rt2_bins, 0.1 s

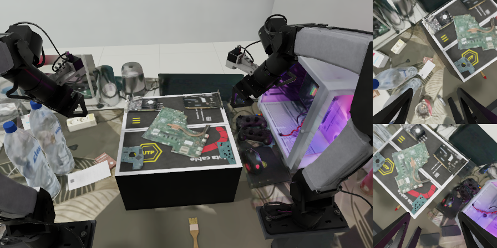R 313 -215 377, 34 34 -87, 68 -73 -2, 91. L 292 274 386, 38 -26 -89, -57 -82 0, 86. Camera -266 8 820, 73 -7 -68, -9 -100 0

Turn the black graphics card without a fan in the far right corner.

0 126 127 129 128 128 126 0 128 128 128 128 128 128 16
